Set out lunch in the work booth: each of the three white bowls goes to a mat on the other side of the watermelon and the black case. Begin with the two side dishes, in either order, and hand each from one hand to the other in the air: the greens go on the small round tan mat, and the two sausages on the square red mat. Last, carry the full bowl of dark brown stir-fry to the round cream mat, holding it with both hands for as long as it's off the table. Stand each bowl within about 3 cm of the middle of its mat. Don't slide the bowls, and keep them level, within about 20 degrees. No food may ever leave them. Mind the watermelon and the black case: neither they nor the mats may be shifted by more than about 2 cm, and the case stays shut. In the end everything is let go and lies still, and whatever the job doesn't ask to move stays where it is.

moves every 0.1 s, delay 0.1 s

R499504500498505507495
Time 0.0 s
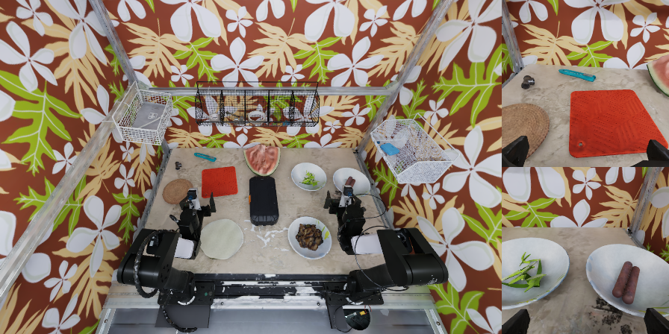C551 R597694370518518597598491484092 L445692368497515599600499503091

R499508500497510514495
R496508501496513520493
R495504503496515524495
R494502503496515526493
R494502502495515527495
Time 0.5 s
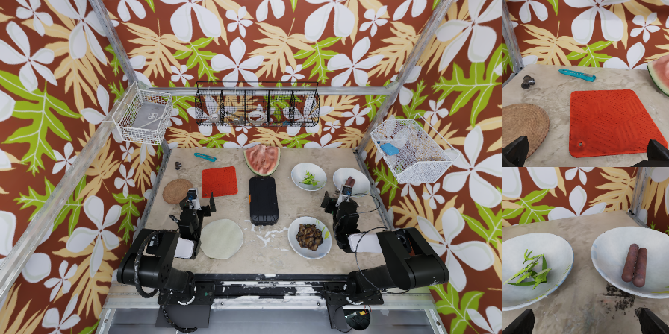C551 R594697371522527594597506475082 L445692368497515599600499503091

R494505501494515527492
R493507500493515526494
R492506499493514526492
R491506499493514525495
R492504499493514525493
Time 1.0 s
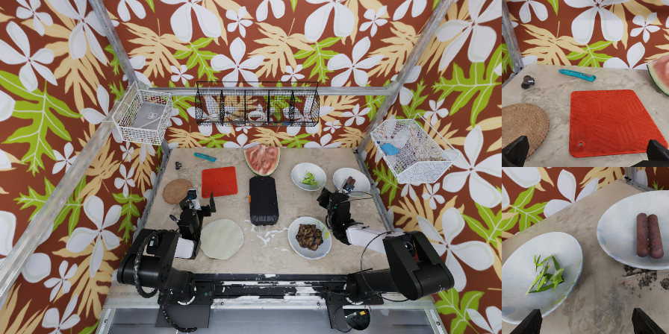C551 R589698373525541588586533461071 L445692368497515599600499503091

R491504499493514525495
R491504499493514525492
R490505499492513524495
R488506499492512524494
R487508499491511525500
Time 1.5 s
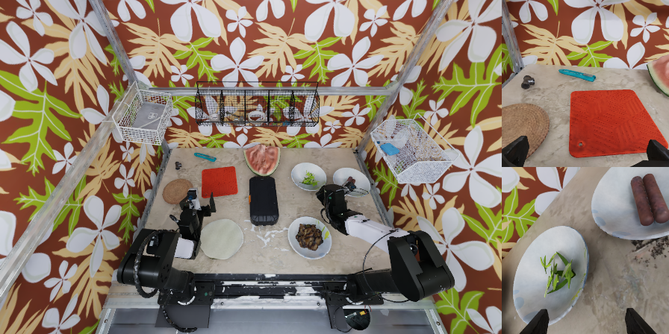C551 R586698374523554581566553446060 L445692368497515599600499503091

R486511498490511525500
R486511498490511525500
R486510498490512524500
R486509498490512524500
R487507499490512524500
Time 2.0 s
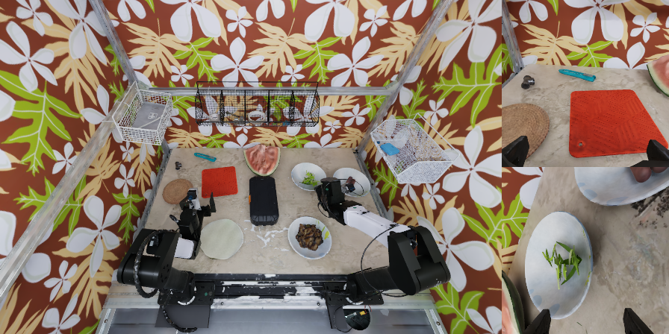C551 R581699376515566573541563434058 L445692368497515599600499503091

R487507499491512525500
R488506499491511524500
R490506500491512522500
R491505501492510518500
R491505502494508513500
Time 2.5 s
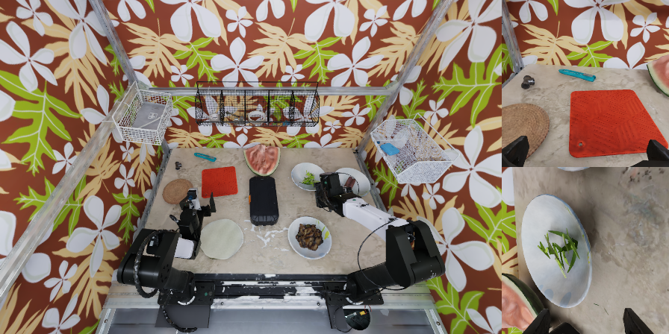C551 R576700377504575566514565425058 L445692368497515599600499503091

R492505502495506510500
R495504502496504507500
R497501502497503505500
R498500501498502503500
hold
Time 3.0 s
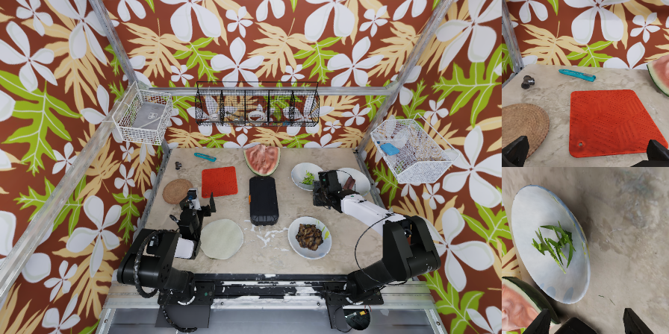C551 R573702377500578562503562422058 L445692368497515599600499503091

hold
hold
hold
hold
hold
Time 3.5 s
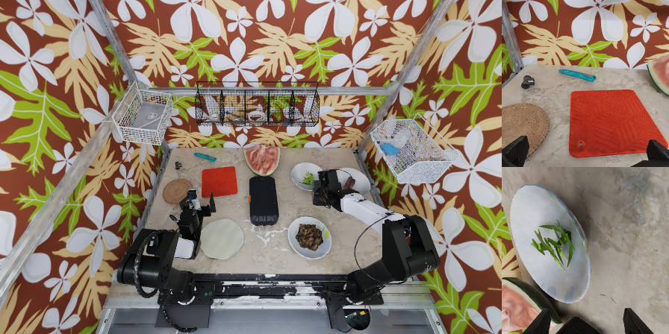C551 R573702378499579562501562421058 L445692368497515599600499503091

hold
hold
hold
R501508513502499500500 L503500500497499498500
R501516525503498500500 L506500499495498497500
R501518531504498500500 L507499500494498496500
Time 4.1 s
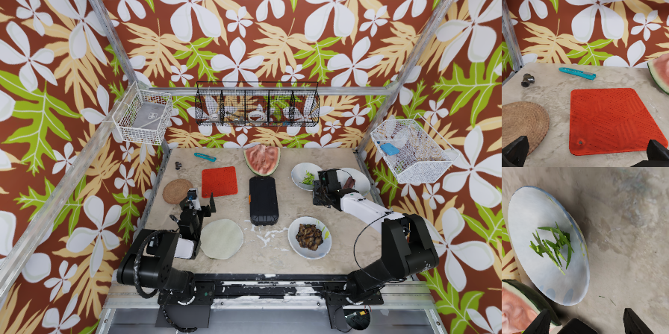C551 R574703379500580561500561420058 L445693368497517599600499503091

R499520532505497500500 L509494502494498495494
R497520533506497500500 L510495502492499494494
R497518529506498500479 L511495501490499493493
R498516524504498500479 L511496500488500492500
R497506512503499500460 L511498500486499491495
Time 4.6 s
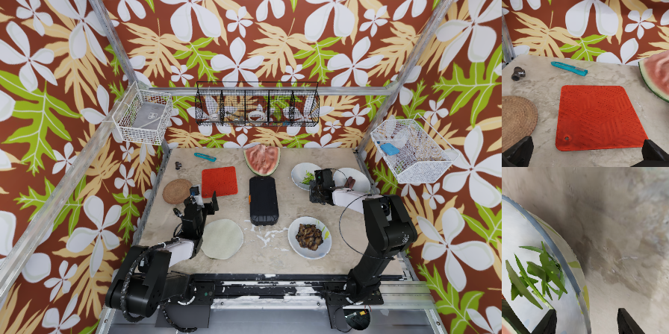C551 R574716388500580559501559420043 L450689368500523597600492502083

R496500504502500500463 L511500499485500491500
R496498500502500499479 L513500498484500490495
R497498499 L514499497484500490500
R497486508507500500500 L517496496483501489494
R496473517513501501500 L518495495483501488500
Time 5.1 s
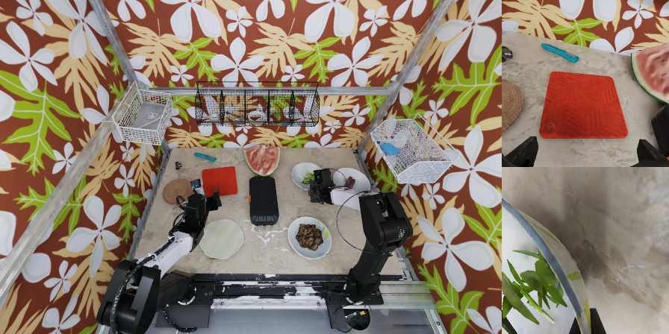C551 R574718390500580560501560420005 L455687369503537593598481504075

R496472518513501501497 L513497495487501491500
R496473518513501501497 L515497494485501490500
R496473518513501501497 L518495493483502488500
R496473518513501501497 L523487495481503485493
R496473518513501501497 L526488495479503484493
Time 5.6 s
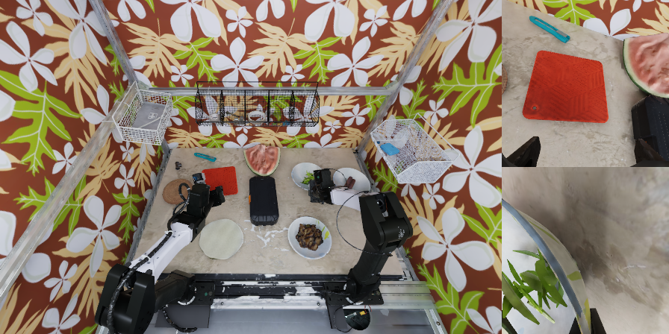C551 R574718390500580560501560420005 L461683369510551585595469508070

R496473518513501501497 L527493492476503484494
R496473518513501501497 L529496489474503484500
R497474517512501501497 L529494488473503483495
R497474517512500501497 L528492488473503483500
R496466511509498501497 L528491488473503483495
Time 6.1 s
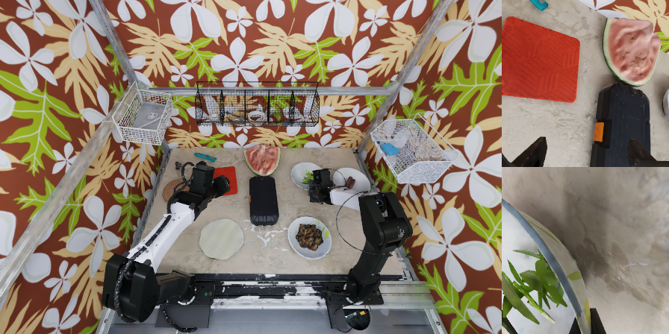C551 R574717390500580561501561420005 L471675370524567571587453515060

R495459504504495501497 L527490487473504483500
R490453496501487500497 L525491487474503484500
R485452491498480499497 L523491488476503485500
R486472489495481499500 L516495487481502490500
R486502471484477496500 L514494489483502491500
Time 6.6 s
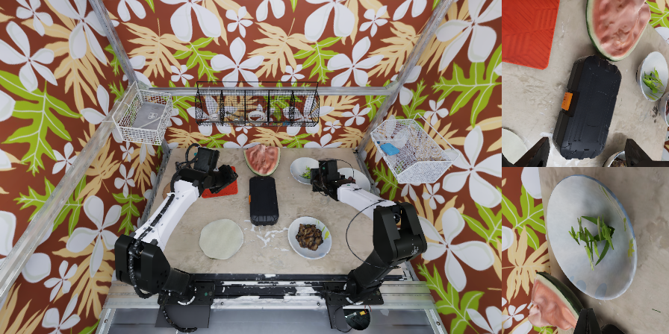C551 R571691395494566575505575434000 L481669370540576550578442525057

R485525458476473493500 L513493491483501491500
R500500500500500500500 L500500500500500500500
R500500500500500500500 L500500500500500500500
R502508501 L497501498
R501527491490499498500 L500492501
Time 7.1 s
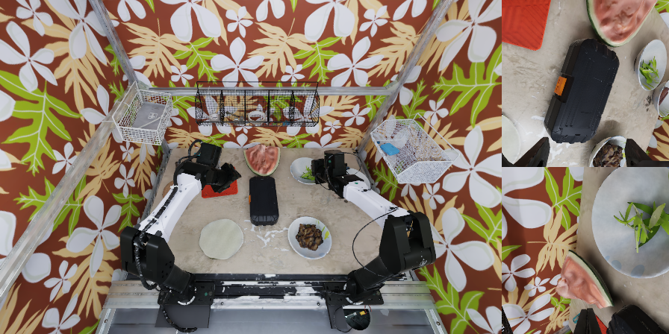C551 R568677397487558581512582443000 L484670369545579542575441531057

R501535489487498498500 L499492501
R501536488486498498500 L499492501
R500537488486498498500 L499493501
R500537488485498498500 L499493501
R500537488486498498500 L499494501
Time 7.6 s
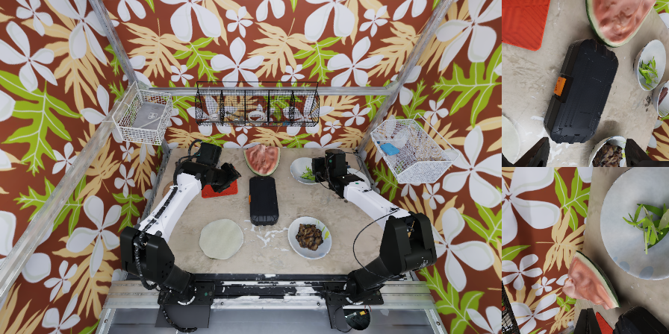C551 R568676397487556582512583445000 L484669369545579542575441531057

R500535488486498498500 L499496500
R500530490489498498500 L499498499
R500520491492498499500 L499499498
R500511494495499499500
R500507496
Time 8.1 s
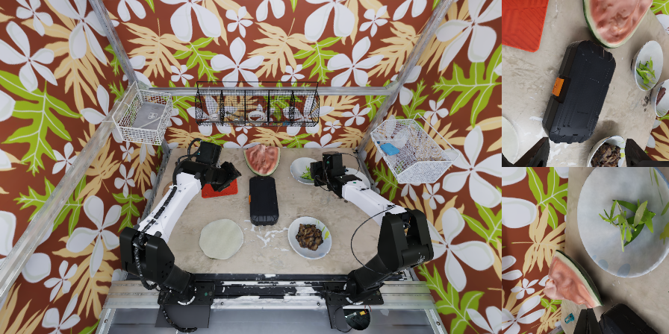C551 R568683395486564575514577437000 L484668369545578543575441530057

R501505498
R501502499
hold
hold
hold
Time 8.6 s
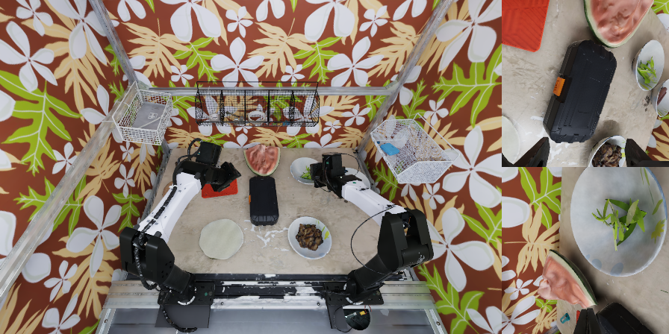C551 R568685394486566574515575435000 L484668369545579543575441530057

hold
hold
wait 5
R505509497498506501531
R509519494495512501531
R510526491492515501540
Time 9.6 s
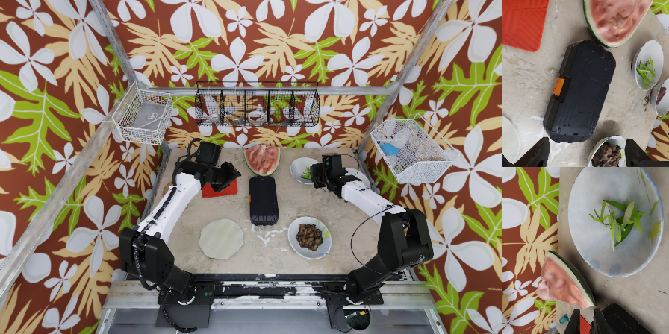C551 R569686393488567573514574434020 L484667369545578543575441530057

R509527491491515501526
R506526490491514501516
R505519492493511501500
R504516492494509501500
R503514493494507501500
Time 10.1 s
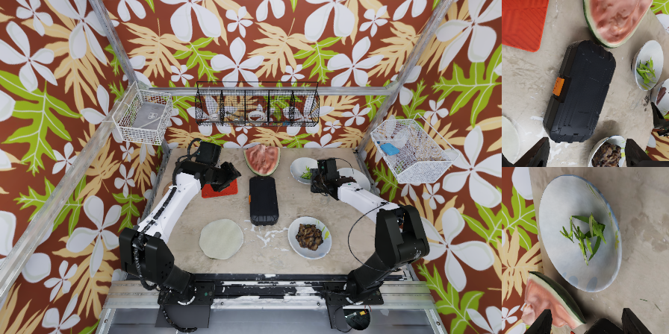C551 R571695391498573568503568427056 L484667369545578543575441530057

R502515493494506500500
R502516493494505500500
R502514493495505500500
R502513493496505500500
R501514493495505500500
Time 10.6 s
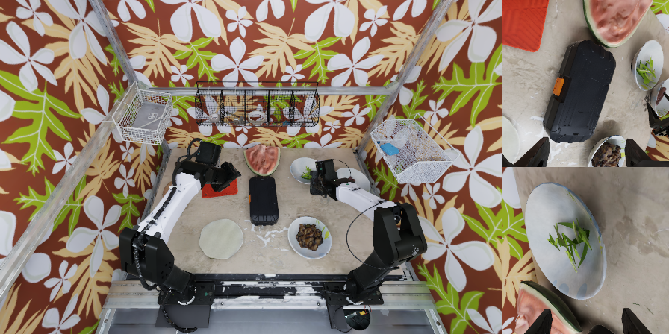C551 R572698389501576565499565424056 L484667369545578543575441530057

R501512494496504500500
R501509496496503500500
R501506496497502500500
R501505497
R500504498
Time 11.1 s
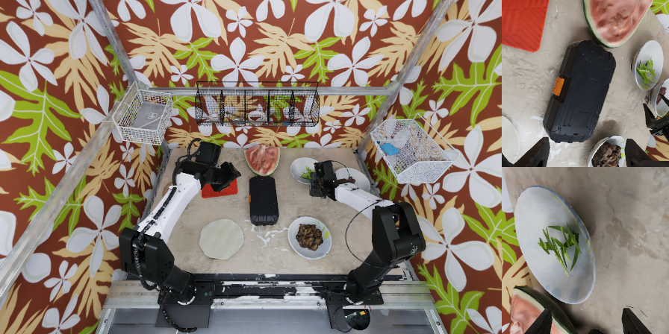C551 R572701388502578563498563422056 L484667369545578543575441530057

R500504498
R500503498
hold
hold
R500498501
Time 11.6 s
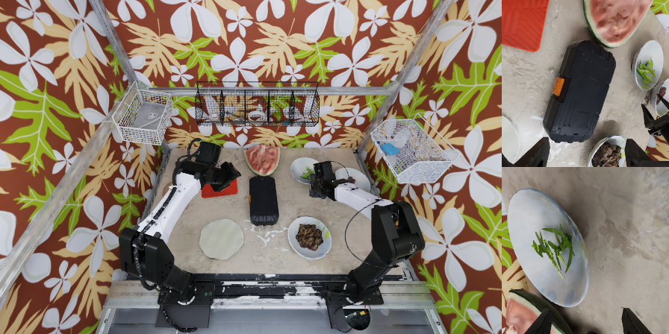C551 R573702387503579561497561421056 L484667369545578543575441530057

R500497502
R500497502
R500497502
R500497502
R499497502
R500497502
R500498501
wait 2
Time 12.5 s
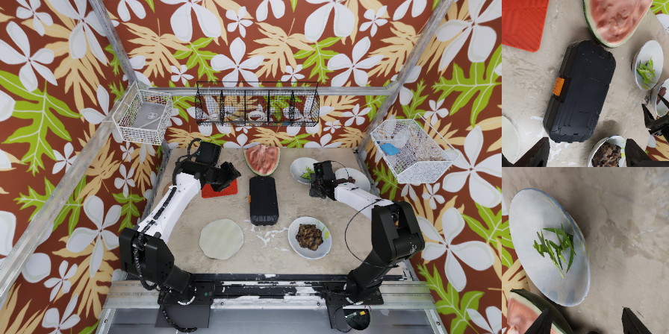C551 R572702387503579561496561421056 L484667369545578543575441530057

hold
R501506514502499500500 L504498499497500498500
R502513527504499501500 L509495497494500496500
R502516534506498501500 L511494497492500495500
R502522534505498501500 L513496498490501494500
R502523533504498501500 L514501497487501494500
R500520530504498502481 L514503496486501494500
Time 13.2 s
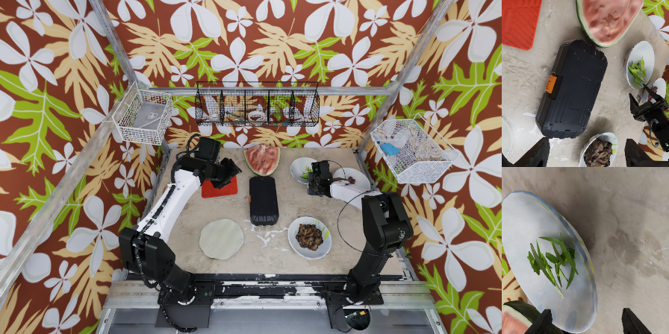C551 R573710395503579561497561421056 L485663370547577542572439532057

R500517523503498502481 L513502496487501494500
R498512508501499501460 L512502496488501495500
R494508498500499500463 L512502496489501495500
R494504496500499500479 L511503497490501497500
R497500499 L510504497492501498500
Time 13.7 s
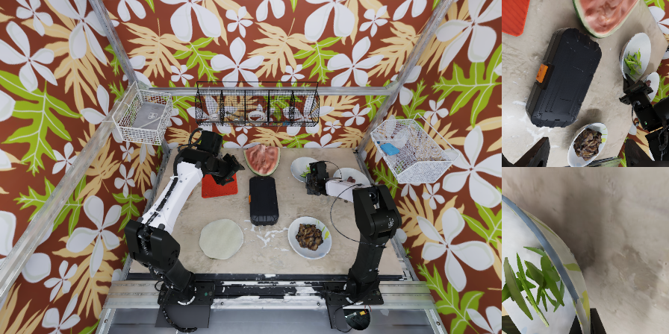C551 R574717399504580560497560420005 L488660371551578535569438537057

R496487508507500502500 L508506497493501498500
R495474517512501503500 L507508496494501499500
R495472518513501503497 L507508497494501499500
R495473518513501503497 L507508498495501499500
R495473518513501503497 L507508498495501499500
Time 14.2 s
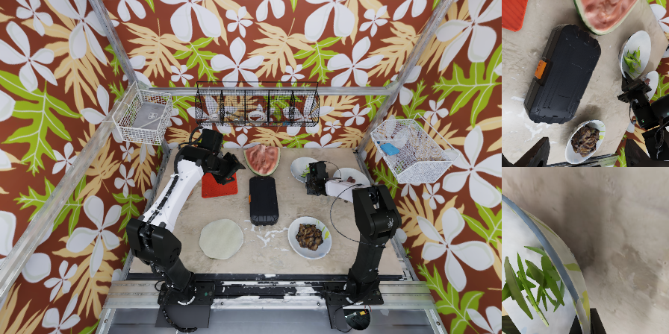C551 R573717399504580560497560420005 L489659370552579534569438538057

R495473518513501503497 L506507498496501499500
R495473518513501503497 L503504498497501499500
R495473518513500502497 L501501499
R495473518513500502497
R496473518512500502497
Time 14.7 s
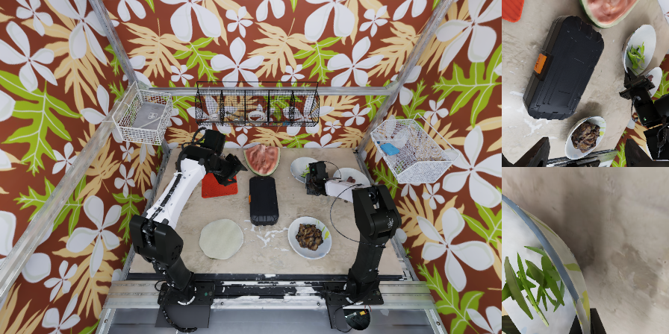C551 R573717399504580560497560420005 L490661370553579530568439540057

R497473518512501503497
R496464512509498502497
R494455506506495501497
R490445498504487501497
R484441493502479500497
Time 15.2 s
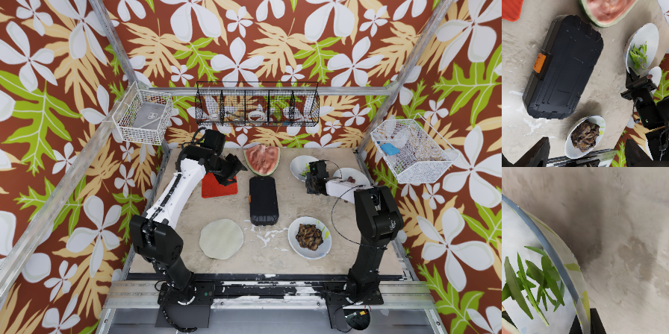C551 R573713399503579562498562421005 L491661370553579529568439540056

R484452496502481500497
R483455493501478500497
R482459488500475500497
R478456483499471501497
R475449483501469502497
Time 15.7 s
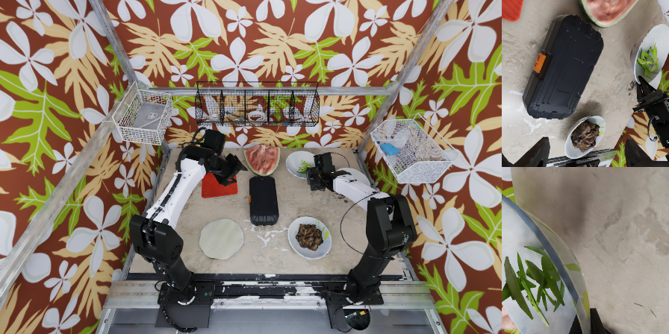C551 R568699394490580559517560421005 L491661370553579529568439540057

R479454491503475502497
R475454491504474503497
R471457487504472503497
R464460483502469503497
R460461481503468504497
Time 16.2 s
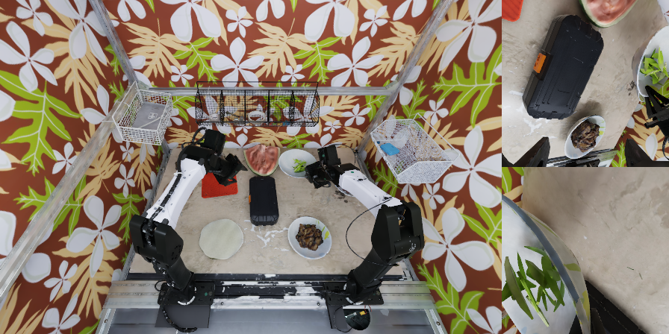C551 R561687389476581553539558428005 L491661370553579529568439540056

R454464480503467505497
R452468479502467505497
R451473480501468506497
R454477483501471506497
R463485488500477506497
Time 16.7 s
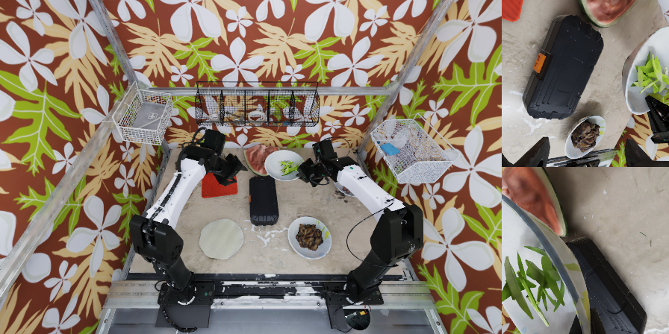C551 R548678382461581543560558445005 L491661370553579529568439540056

R468494489498482506497
R472500490497487505497
R473500491496489505497
R473498493497490506497
R476496495498491506497
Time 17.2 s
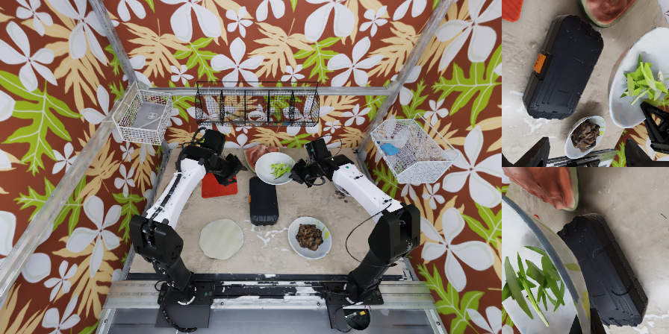C551 R540677378456581537568558455005 L491661370553579529569439540056

R478495497498492506497
R479495497498492506497
R478495497498492506497
R479495497498492506497
R481496498498493506497
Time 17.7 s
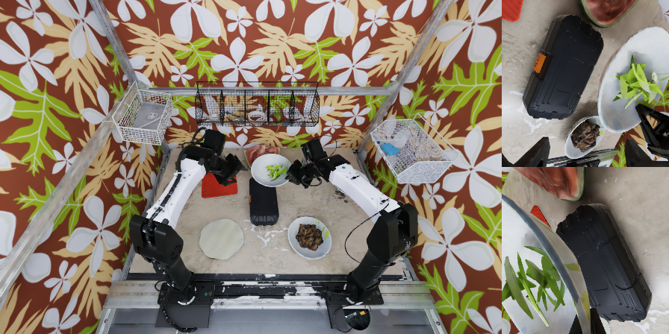C551 R536676376454582535569558457005 L491661370553579529569439540056

R484496499498494506497
R487496500498494506497
R488496501498495506497
R487496500498495506497
R487496500498495506497
R488496499498495506497
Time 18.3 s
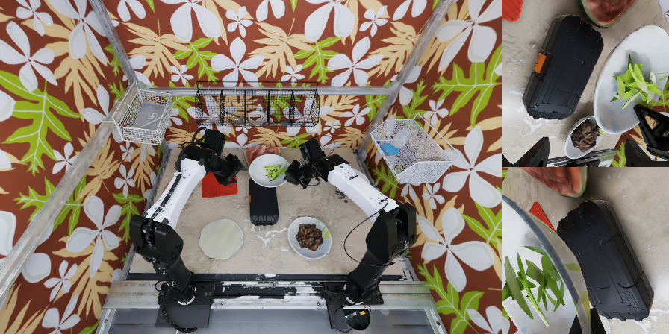C551 R535676376454582535570558458005 L491661370553579529569439540056

R490496498499495506497
R493497497499496504497
R495498498499497503497
R498498500
hold
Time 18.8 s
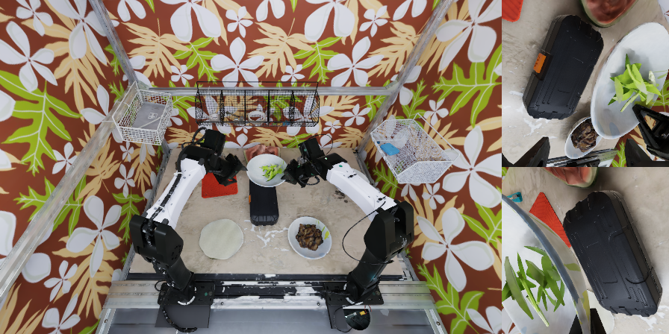C551 R532675376448580531569560460005 L491661370553579529569439540056

hold
hold
R501502499
L509511506500498501500
L517522511500497502500
L523532516500496503500
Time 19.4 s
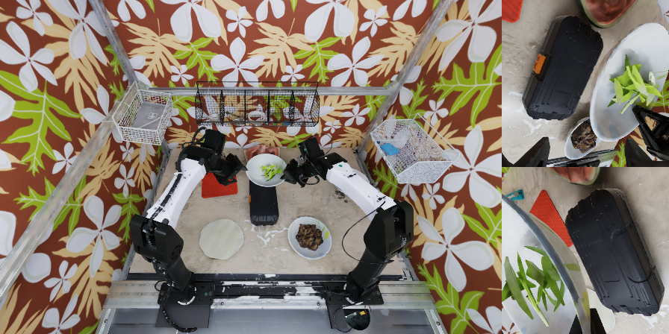C551 R531675376447579531569561461005 L491662370553579530569439540056

L525540515499497502500
L523541515499497501500
L518533512500497500480
L515526510500498500480
L508509506501499499460
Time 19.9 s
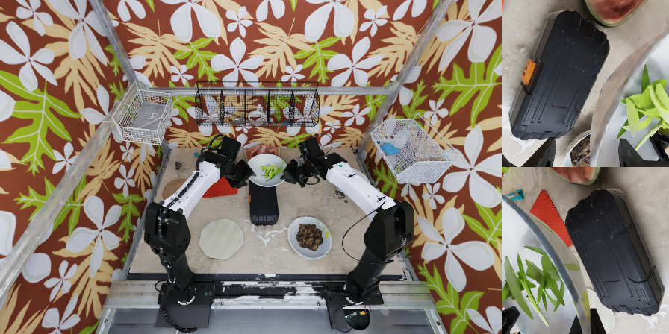C551 R531675376447579531569561461005 L501675374551581528570442541042

L503497503501500498463
L500495500501500498480
L499496500501499499495
R506513494495502496497 L505482504506501496495
R511526488490503492497 L509468508511502492495
R512527488490503492497 L509467509511502492495
R515531485488503491533 L511462510513502490495
R517535481486503489533 L513456511515503489495
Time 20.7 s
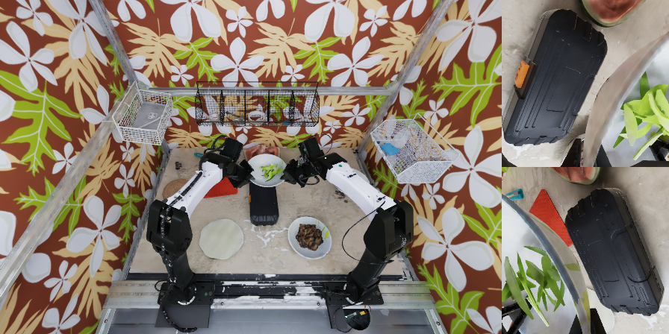C551 R531675376448579531569561461009 L502676375552580529570441540006

R521529477486502489534 L506457511515504489495
R525522474485501489513 L498457511515504489495
R534512472486503490515 L484458512515501490495
R542501472488505491509 L472459511514497490495
R541494474490505492505 L471460508514496490495
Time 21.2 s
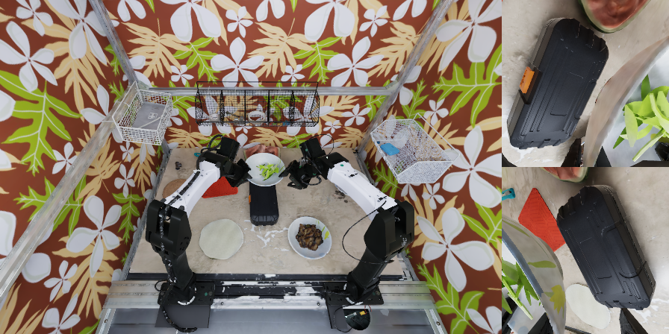C551 R534675374448581528569559458054 L498677377552580529569440541006

R545501476491509491500 L467457507515491490495
R545513480490513491500 L465455508516487491495
R542523480489514491500 L468456507516487491495
R540530481488515491500 L468457509517485491495
R537531484489516491500 L466459512518484491495
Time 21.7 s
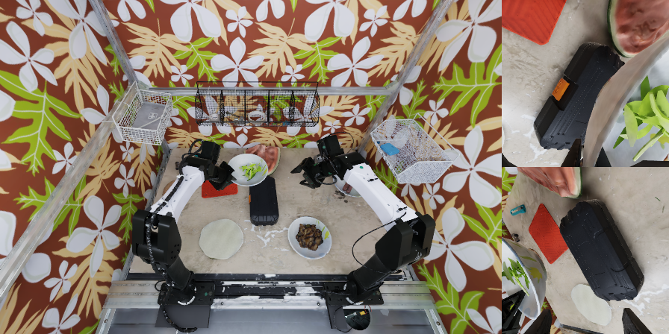C551 R547669372451580535563560451056 L480677375546581536561441553006

R536530486491516492500 L463461513518483492495
R529527486491513492500 L476459514518488493495
R530527487491513492500 L475460515519488494495
R532528488492514493500 L473461516520487494495
R535531486491515493500 L469463514519487494495
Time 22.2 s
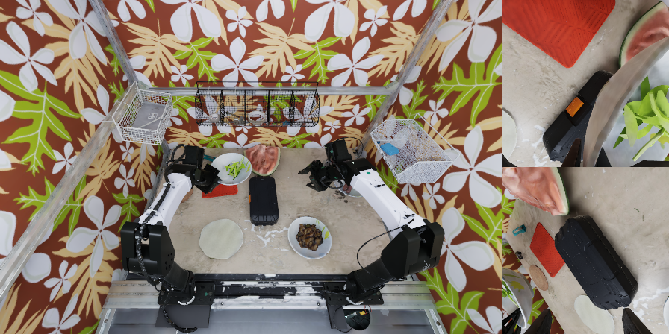C551 R553670372455579541557561445056 L467678375539581544551441563006

R536531486491516493500 L462464516519484495495
R535530487492517493500 L460464518520483496495
R534531487491516493500 L464465518520484497495
R535532487491517493500 L463466518521484497495
R536533488491517494500 L462468520521483498495
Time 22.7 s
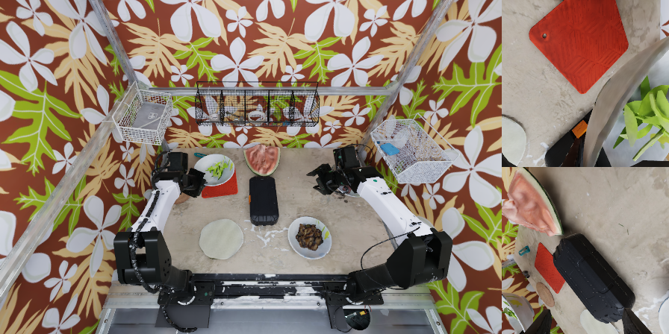C551 R562673372461578548547562437056 L450681374528581552536441573006

R534533486491517494500 L462468521521483499495
R534533486491517494500 L461469523521482500495
R534532486491517494500 L460470524522482500495
R534532486491517494500 L461471524522483500495
R535533486491517494500 L459474525522482501495
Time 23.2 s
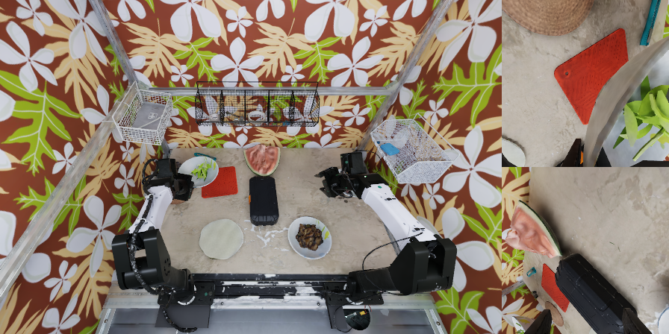C551 R570677373469577555536563432056 L435687374515581557518441579006

R534533486491517495500 L459477527522481502495
R533533485491517495500 L461478528522482502495
R533533485491517495500 L460483529522482503495
R533534484491517495500 L459488530521482503495
R533533484490516495500 L460489530520483503495
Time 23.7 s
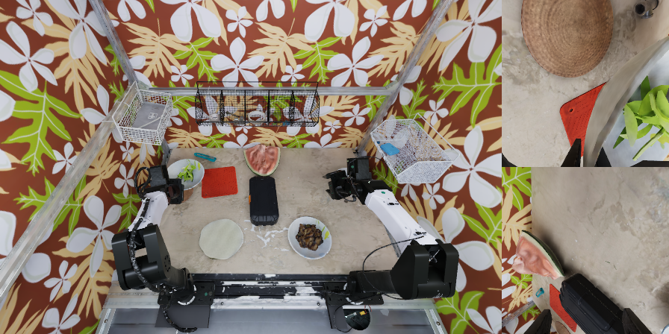C551 R579680373477576561525565428056 L422694375501580561501439580006

R533534484490516495500 L461491530519484504495
R533533484490517495500 L461491531520486505495
R532534482490517495500 L462490531521487505495
R535535482491519496500 L471492530520491505495
R539535483491522496500 L480493529520494506495
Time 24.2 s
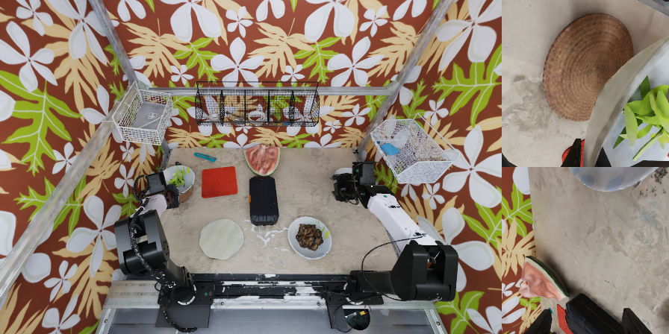C551 R587684374486575564513566426056 L411707376491580559487441579006

R543536483491524496500 L486488529520497506495
R543536484491524496500 L489482529520498506495
R543538483491524496500 L489477529520498506495
R542539482491523497500 L489475529520498506495
R538540482490521497500 L493481520514498504495
